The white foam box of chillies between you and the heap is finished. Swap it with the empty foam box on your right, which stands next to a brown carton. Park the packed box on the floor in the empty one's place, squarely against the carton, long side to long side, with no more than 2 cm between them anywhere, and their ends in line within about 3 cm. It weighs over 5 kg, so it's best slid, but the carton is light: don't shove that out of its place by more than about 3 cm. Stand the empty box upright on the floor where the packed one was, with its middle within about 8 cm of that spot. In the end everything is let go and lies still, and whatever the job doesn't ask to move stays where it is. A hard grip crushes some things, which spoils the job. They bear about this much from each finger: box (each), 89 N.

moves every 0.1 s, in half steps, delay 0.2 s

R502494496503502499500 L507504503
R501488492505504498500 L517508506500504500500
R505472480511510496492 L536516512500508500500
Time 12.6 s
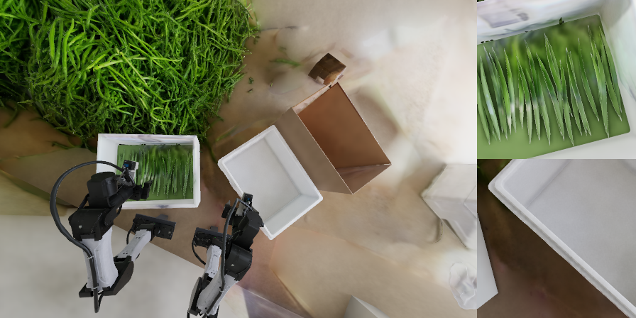C581 R524681225513586549597498478092 L419685251511589543597499478092

R505458469516516494492 L554522520503512499500
R512436455522526490491 L577536528503516499494
R516420446527532488495 L591546532500518500494
R521402435533538484495 L610556534498522499495
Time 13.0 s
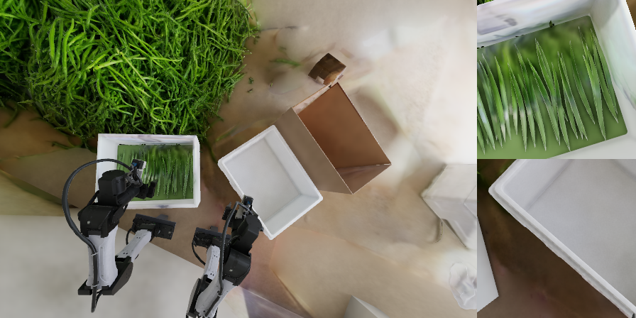C581 R524678223515584552597498475083 L426688254514589543596499471091

R523392425539544482500 L621562539500524500500
R523396425538544484500 L627564540500526500500
R521404428535542485500 L628566538500526500500
R519424443527534488500 L627566540499526502495
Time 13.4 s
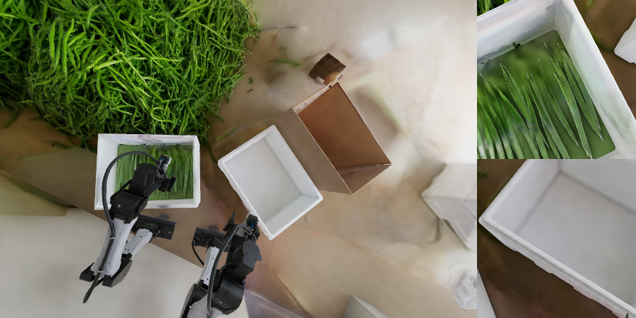C581 R526664214531573561591497458077 L446697260521588542590499456085

R516436450522530490500 L629566539499528502495
R512454464516522494500 L630564542500528500500
R511466472512518497500 L636550549503530497500
R505476480508512497500 L639536552509532495500
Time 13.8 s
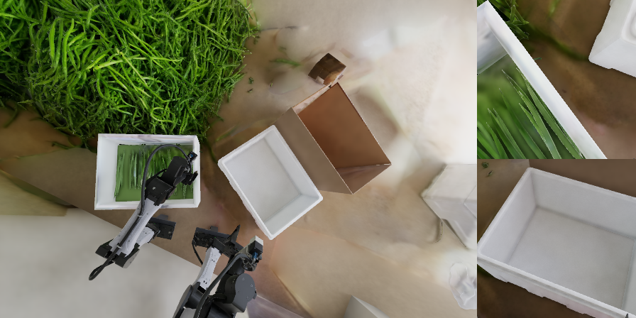C581 R528652205546560565582499443077 L468711267527590535581499442080

R500482485506508496500 L643534552510534493500
R500486489505506498500 L636532544508534493500
R500488489503504497500 L629530541507532494500
R500488491503504497500 L610518534506530492500
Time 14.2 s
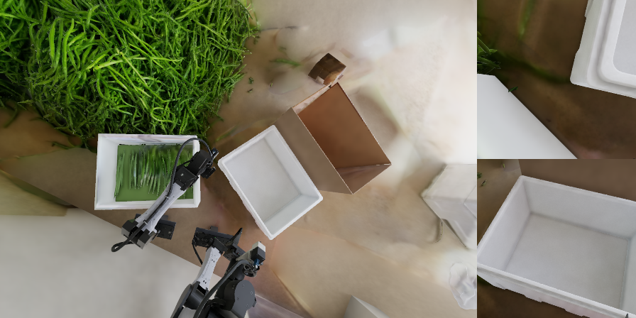C581 R529650203549558565580500439077 L489723274531590531572500430080

R500488491503504497500 L596510530506526492500
R499488493 L573498522506520492500
R499492493 L557494515505516494500
R500496496 L540490505503514493500
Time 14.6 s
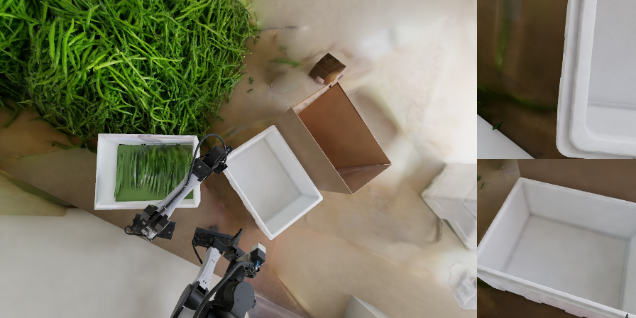C581 R529649202550557565579500439077 L504730280534590528563500422080

L528486502502510495500
L522484501502508495500
L521484503502508495500
L520486500502508495500
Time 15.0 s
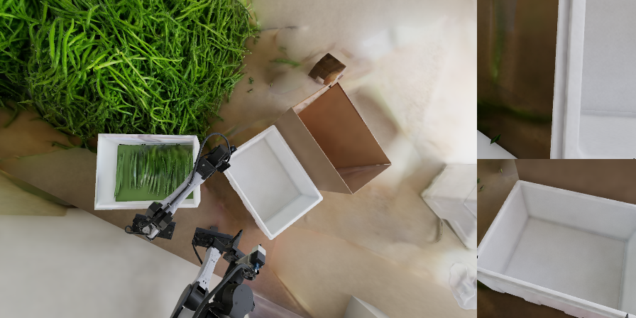C581 R529649202551557565578500438077 L507731281536589528560501420080

L520488500502506495500
L516490499502506496500
L512492499
L506496501
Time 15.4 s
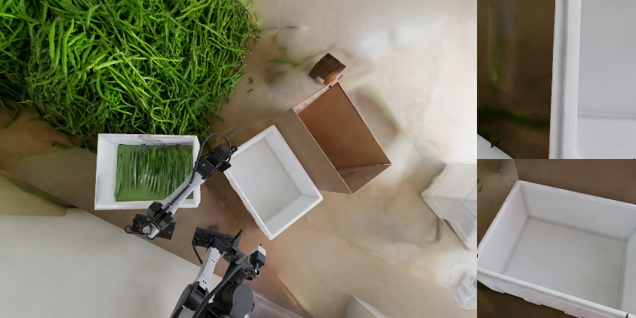C581 R529649201551557565578500438077 L509730281537589528559500419080

hold
hold
hold
hold
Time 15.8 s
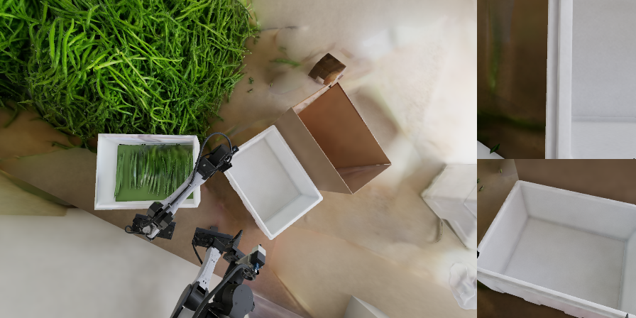C581 R529649201551557565578500438077 L510729281539588527557500418080

hold
L503506503
L505514504
L514532508
L520546514
L529562518501500498489
L534572522501498498489
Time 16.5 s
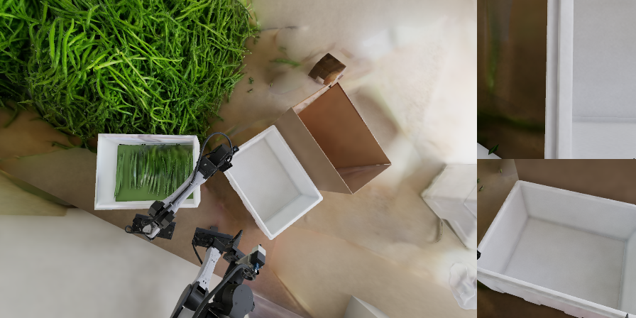C581 R529649201551557565578500438077 L511732282539588527557500418080

L534572522498498499486
L534572522498498499490
L533560524501498498487
L529550522502496496492
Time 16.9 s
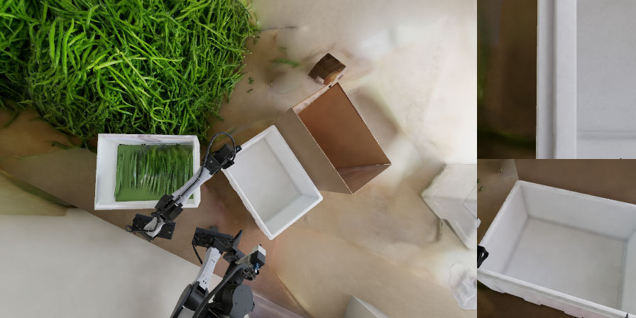C581 R529649201551557565578500438077 L516745285538589525556500417063

L525534518502496496500
L519524515502496496500
L515512511503496497500
L510514507
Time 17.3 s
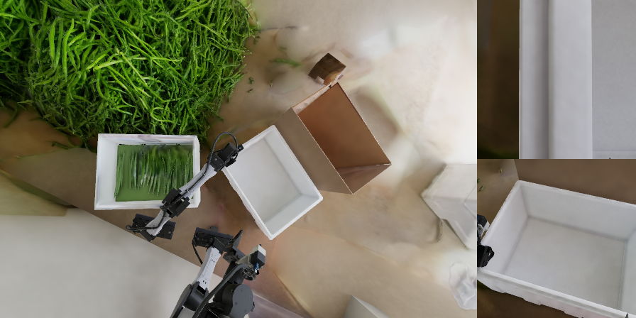C581 R529649201551557565578500438077 L520754288538589525556500417053

L505514502
L503516503
L501516503
L501514503
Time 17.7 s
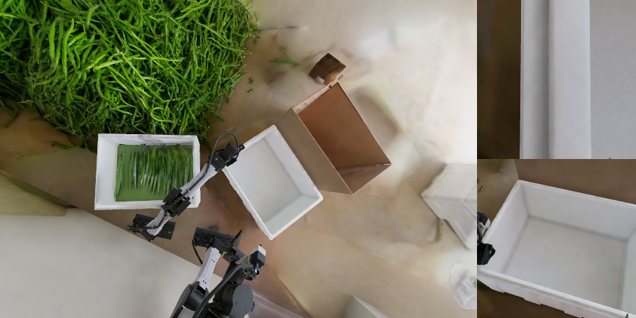C581 R529649201551557565578500438077 L521754289539588526555500417053

L501516503
L501516503
L500516500
L496516498
L496516498
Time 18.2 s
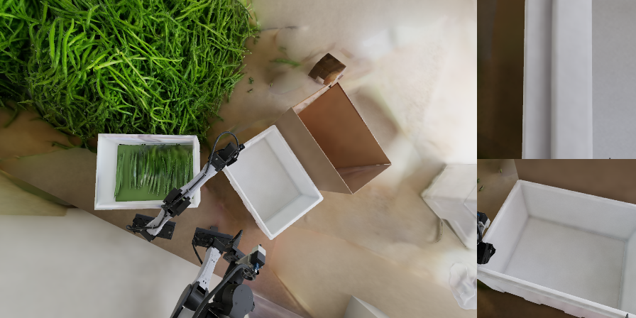C581 R529649201551557565578500438077 L522753289540588527556500417053

L496516498
L495516498
L495516496
L495516496497500501460
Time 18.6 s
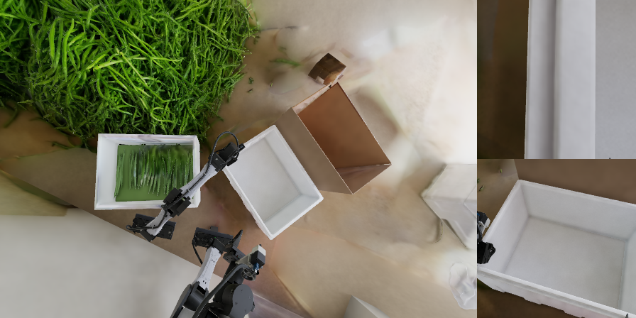C581 R529649201551557565578500438077 L522753289540587528557500418053

L495516496497500503460
L489516495496500505468
L500500500500500500500
L500500500
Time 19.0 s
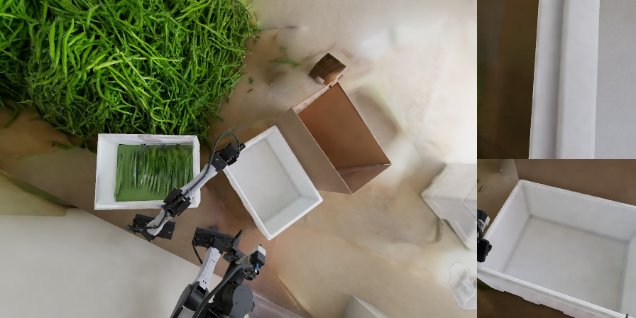C581 R529649201551557565578500438077 L523752291540586530558502418024

hold
L498502499500500500514
L498496499500500500477
L498490499500500500475
L495474498500500500477
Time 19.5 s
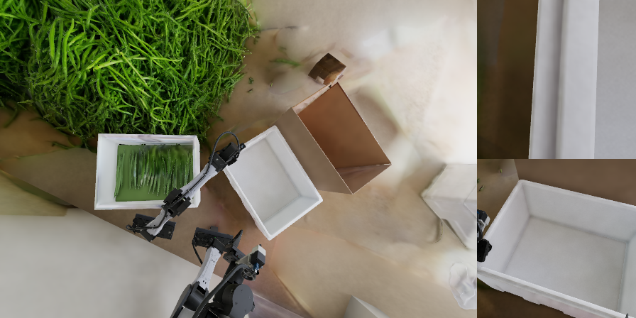C581 R529649201551557565578500438077 L523752291540586530558502418024

L491456496501500498477
L485426493502500495477
L480394491506500492490
L474354486510500487490
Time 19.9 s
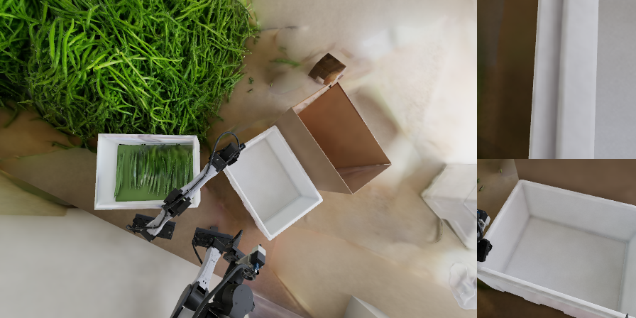C581 R529649201551557565578500438077 L523752290540586530558501418024

L469312486516500479490
L467276485522500471490
L472254479524502462490
L474242475521504454490
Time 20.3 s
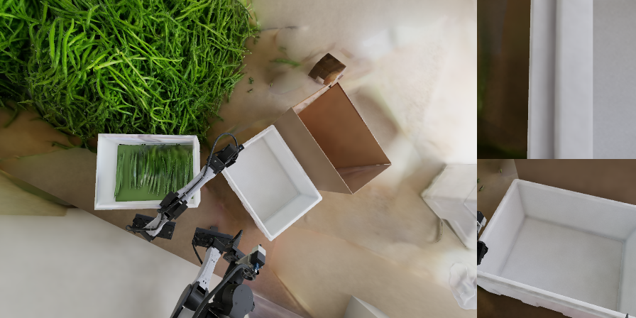C581 R529649201551557565578500438077 L519745287538587531558504419023

L473242472520504452490
L467252465516504450490
L464264457515506452490
L458280452512506455490
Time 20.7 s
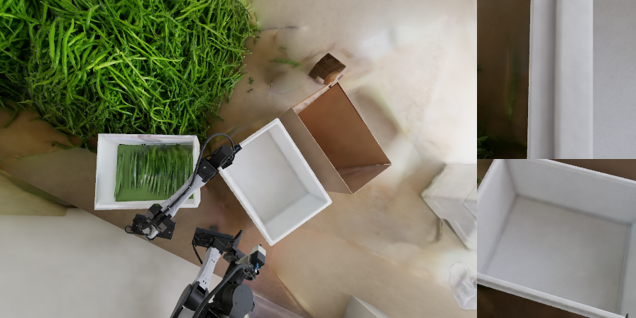C581 R529649201551557565578500438077 L514719286546579541559508420023

L452288452511506457490
L434306457510502458490
L420312464513498457490
L398332469514492460490
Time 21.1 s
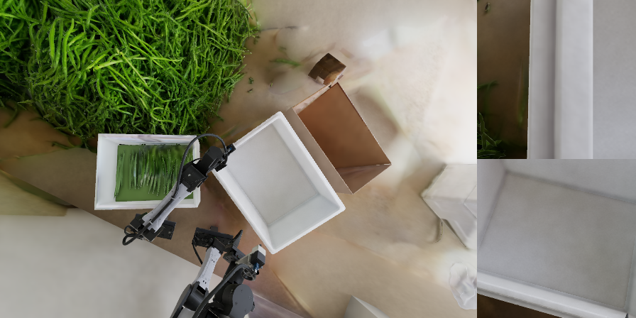C581 R529649201551557565578500438077 L507698283553572546560507420023

L380356470511488466490
L367386475509486471490
L360406480508484473490
L355420480507482475490
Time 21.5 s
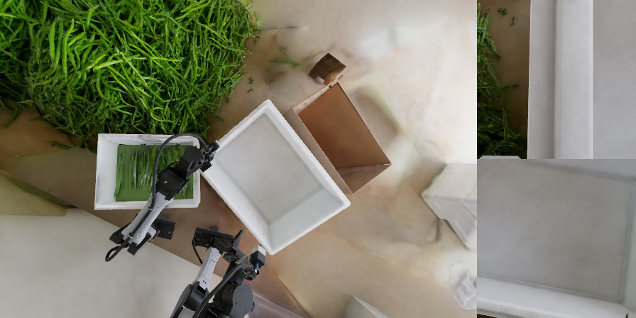C581 R529649201551557565578500438077 L490684284553565554567506426023

L358422479509482475490
L364420476512482475490
L367420473513482475490
L369422469515482476490
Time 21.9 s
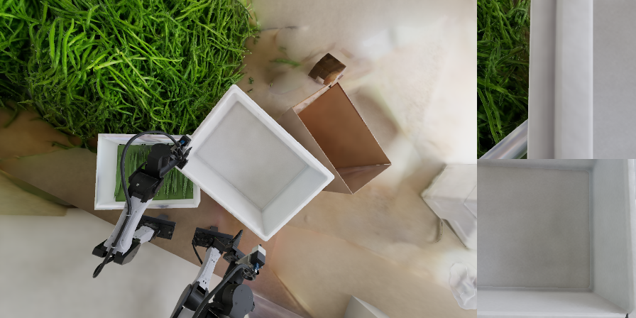C581 R529649201551557565578500438077 L464683287544566562579505438023

L374424469514480478490
L374428467514480478490
L378432464516480479490
L380438459515478481490
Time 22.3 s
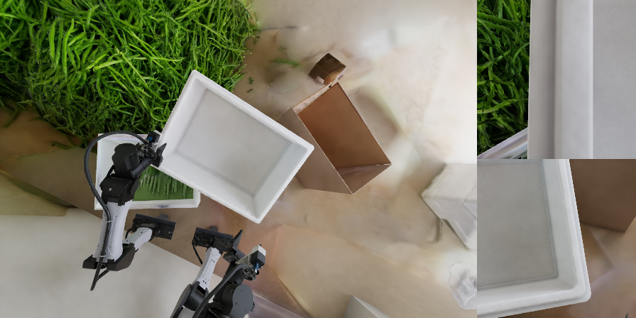C581 R529649201551557565578500438077 L438681289532564570589506454023

L384438456517478481490
L387438453517478481490
L386440451518476484490
L388440447519474487490
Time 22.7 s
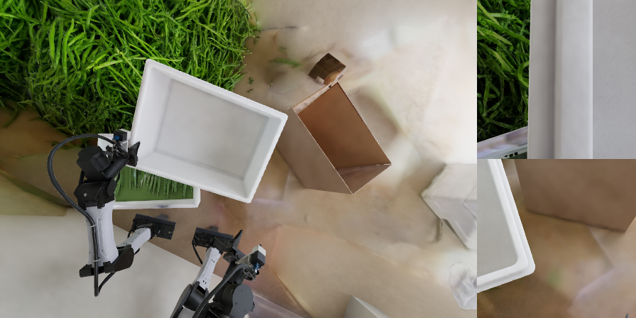C581 R529649201551557565578500438077 L411680289518563576596505473023

L392442442521474488490
R493508506499498502500 L395440437523472488490
R489516510497496501500 L396440433524472491490
R476534520490492502500 L397438427525470494490
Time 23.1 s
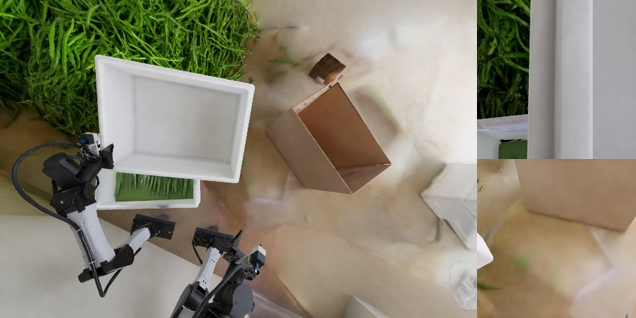C581 R529649201551557565578500438077 L386681284502562578600504494023

R467550529485492504500 L400438424524470496490
R456570539480490506500 L406438418525470498490
R452586544477492507500 L409438415524470500490
R441602552473492507500 L412438409524468500490
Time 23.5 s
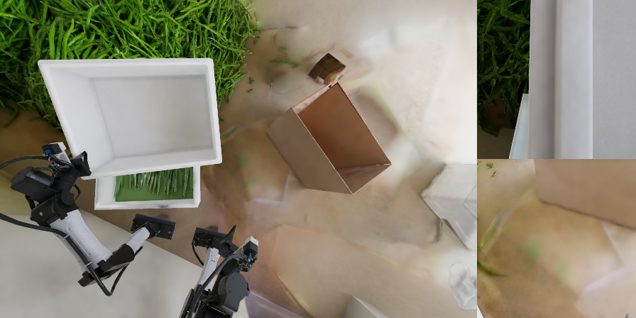C581 R523654206543562566585499447077 L363681274485561578598503517023

R435608561471490506500 L414438408525468503490
R431612570468488507500 L422440414524470504490
R427618574468486507500 L433444419523474504490
R420620574467482509500 L451448434521480503490
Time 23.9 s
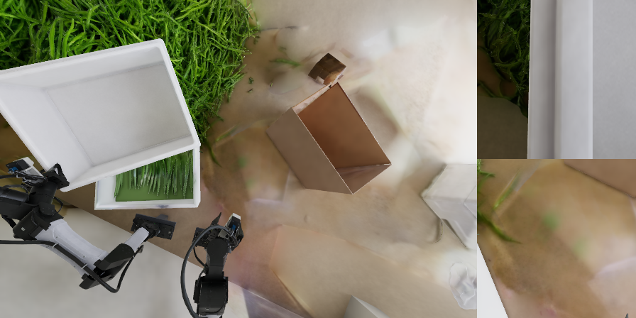C581 R511670216530575559591495460077 L342680261467558574592503539023

R417620572467480509500 L465450447521484503490
R411620570466476511500 L483452466521492503490
R406622567466474513500 L495454478519496502490
R400624565465472515500 L508456488520500500490
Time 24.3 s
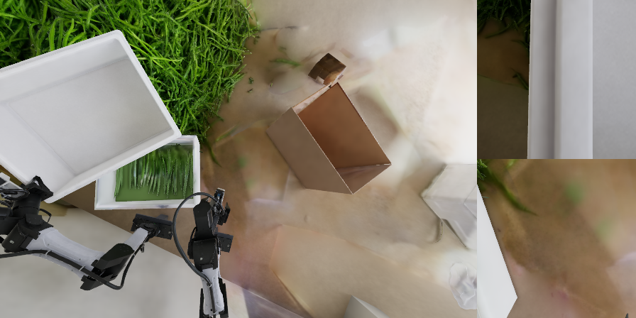C581 R498690230521586546596492472077 L329679249454556569584504553023

R399626564465470515500 L515454496519504502490
R405618555465470515500 L518452499519504502490
R409608551467470514500 L520452500519504502490
R420580545476472513500 L522454499519504502490
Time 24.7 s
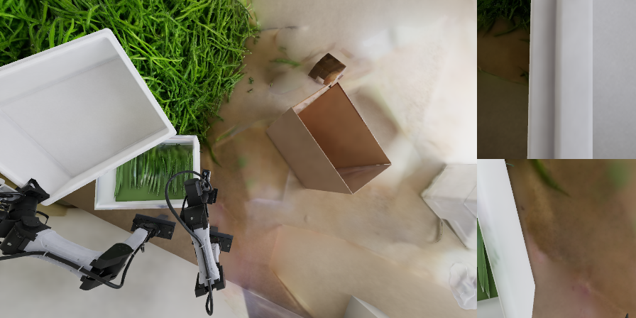C581 R484710243510595530599494486077 L326679247452556567583504556023

R427556544485474513500 L522454499519504502490
R443534533491480511500 L524458500516506499490
R455524526494484508500 L526462501514506498490
R467512516498488505500 L524466504513506499490
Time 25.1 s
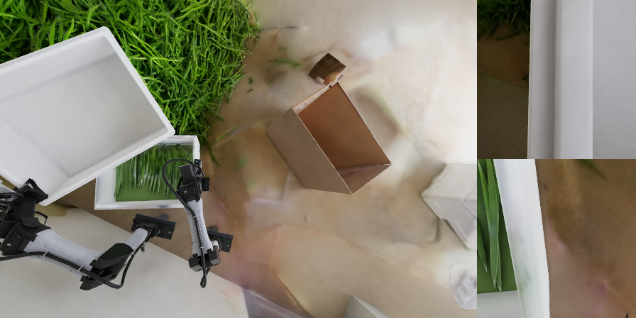C581 R474725250503599515600497497077 L325677247451554568582504556023

R476502509500490504500 L520476505509506500490
R480498506503492503500 L510488502
R483498503503492503500
R483500503501494503500 L495504498
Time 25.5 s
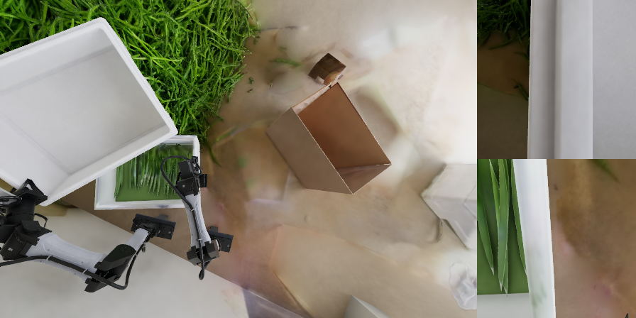C581 R472727252501599513600499501077 L329673247453550573584500554023

R483500503501494503500 L493506497
R488500503501494503500 L493504497
R492500503 L494504499
R497502503 L494504499
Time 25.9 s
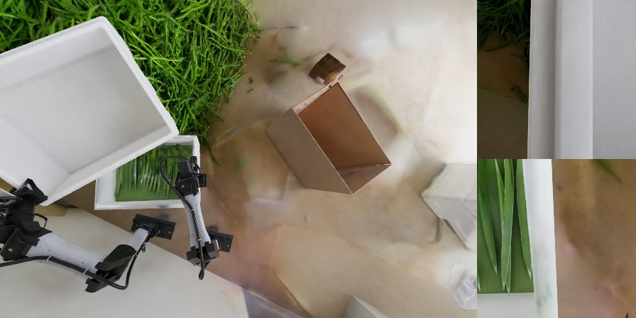C581 R470727252500599513600500502077 L329672247454549574585500553023

L494504499
L494502499
L496502500
L496502500
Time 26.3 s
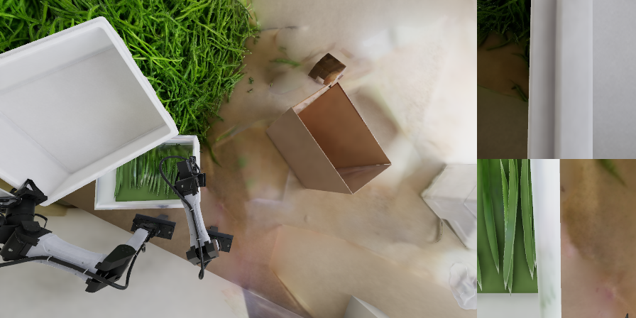C581 R470727252499599513600500504077 L329673247453549573584500554023

hold
hold
L499496502
L499496502
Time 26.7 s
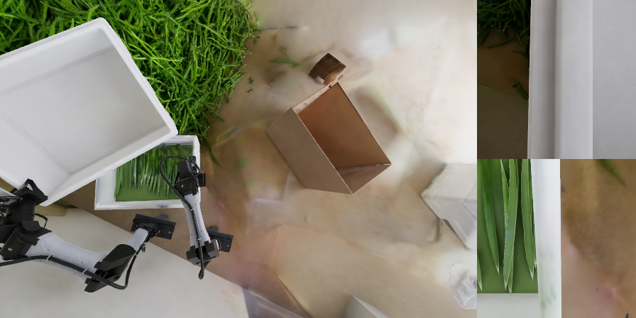C581 R470727253499599513600500504077 L329673247453550573584500554023

L500496500
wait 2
R499506502
R498514504
R499534508
R499552508
R500578504493500497492
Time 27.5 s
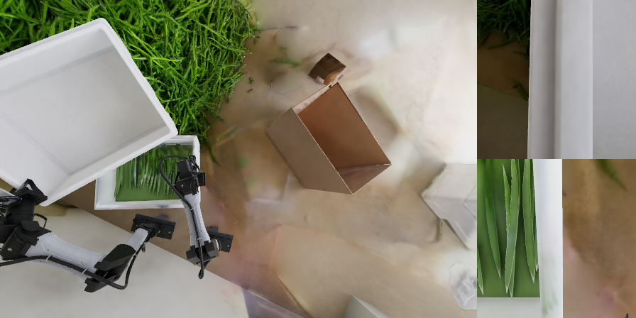C581 R469727254498599516600501504077 L329673247453550573584500554023

R503596499489500495492
R504602495489500495487
R507600494489500495490
R509590489491500496487
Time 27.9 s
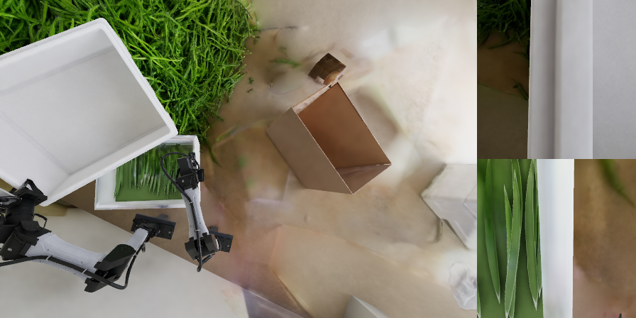C581 R467737260498598518600502504068 L329673247453550573584500554023

R511582485491500496492
R511566481491500496500
R514554480491500496500
R514540480491500496500
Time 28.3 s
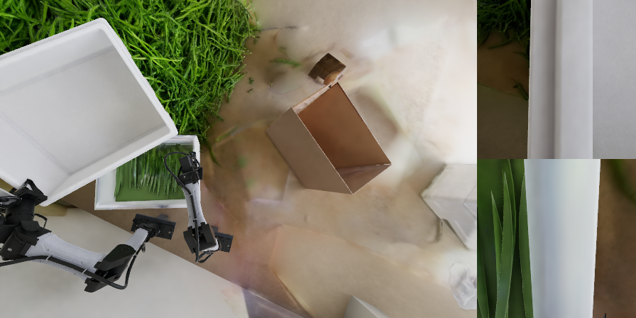C581 R467749262498598518600502504053 L329673247453550573584500554023

R512532479491502496500
R512526479491502496500
R514522480493502497500
R512520479493502497500
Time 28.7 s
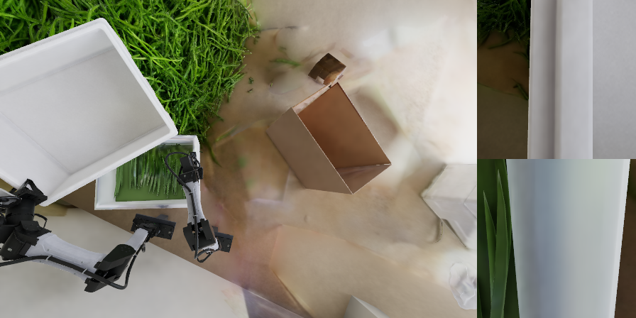C581 R467753262498599517600501505053 L329673247453550573584500554023

R512520479493502497500
R512520479493502497500
R509514484495502498500
R509508491
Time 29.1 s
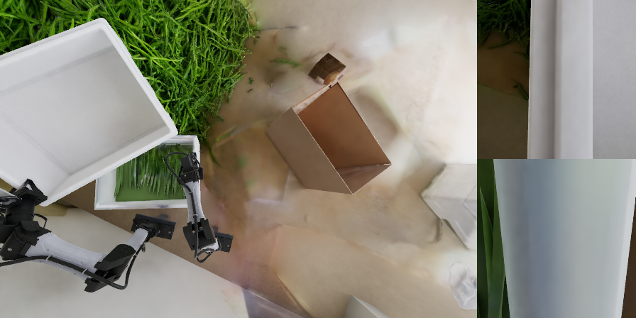C581 R467754261498599516600501505053 L329673247453550573584500554023

R506504496
R503502497
hold
hold
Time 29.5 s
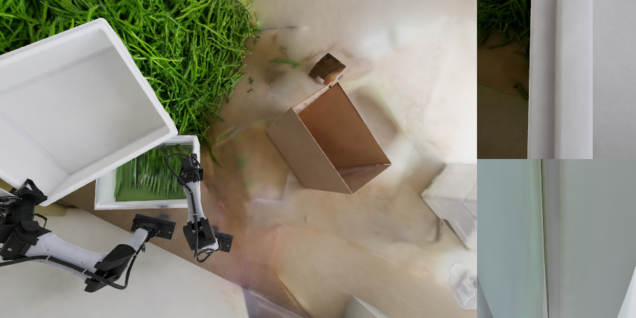C581 R468756259499599514600500505053 L329673247453550573584500554023

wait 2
R502498501500500500460
R502498501500500500460
R499498502500500500468
R496498500501500503479
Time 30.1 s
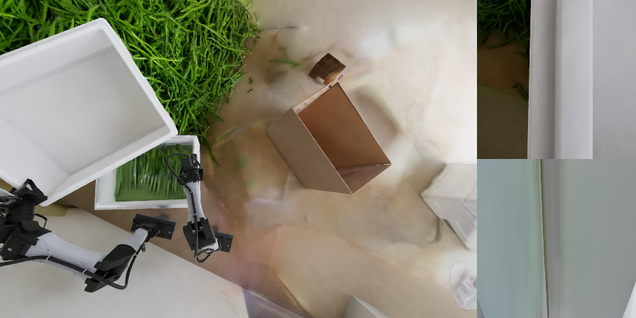C581 R468756259500599514600500504027 L329673247453550573584500554023

R497498501501500503479
R497498501499500502479
hold
R497498501
R497498501
hold
R496498500
R497498501
hold
R497498501
R496498500
R497498503
hold
R497498503
R497498503
R497498503
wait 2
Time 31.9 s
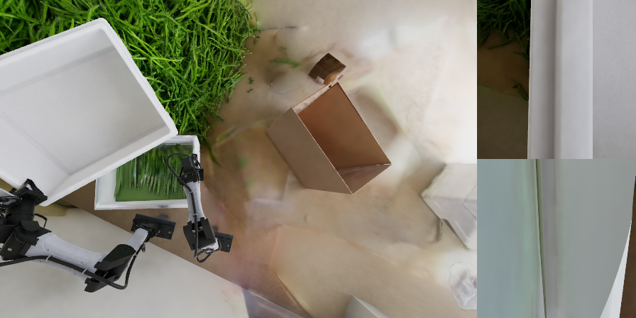C581 R468756259500599513600499504022 L329673247453550573584500554023

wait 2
R502498501
R505494502
R512492499
R517488497502502501490
R528484495
R540482494
R555478490503506497490
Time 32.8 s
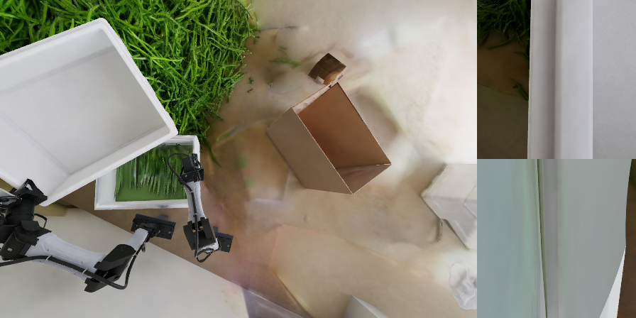C581 R468756259498599513600501505022 L329673247453550573584500554023

R569476488504508495490
R585476486505508494490
R600474484505510494490
R611474482505512489490
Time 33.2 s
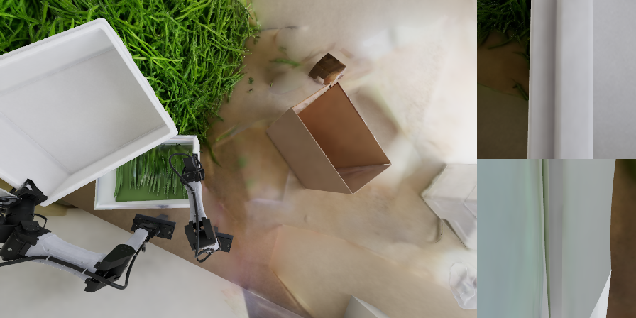C581 R468756259494599513600505505022 L329673247453550573584500554023

R625476482504512486490
R631476483505514485490
R633482483505514485490
R631486483505516485490
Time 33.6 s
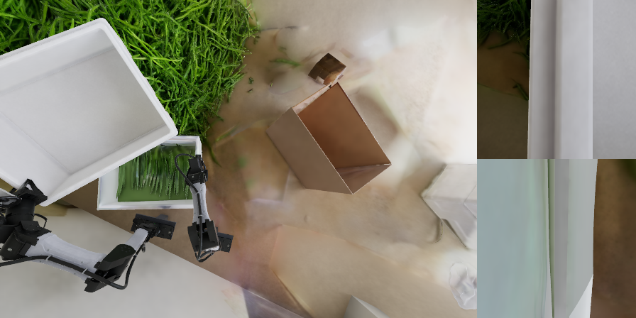C581 R473756258491599513600508505022 L329673247453550573584500554023

R629482482505516485490
R630488480503518484490
R630488480503518484490
R631490478503518484490
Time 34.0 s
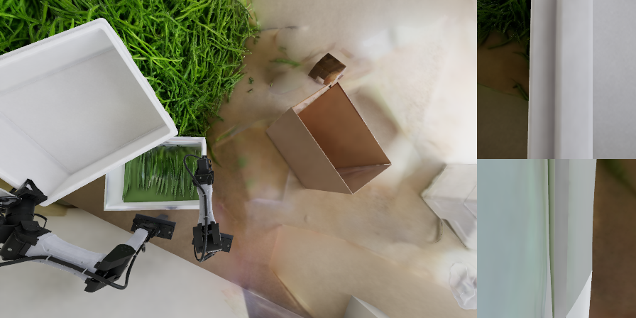C581 R481756257491599513600509505022 L329673247453550573584500554023

R632486476503518484490
R632484474503518484490
R631482474503520484490
R629482473503520484490
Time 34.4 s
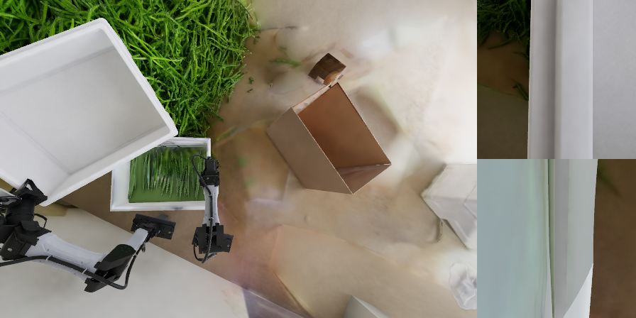C581 R488756256491599513600508505023 L329673247453550573584500554023

R647478472506524483490
R646478468505520485490
R655474469506524483490
R652476466505522485490
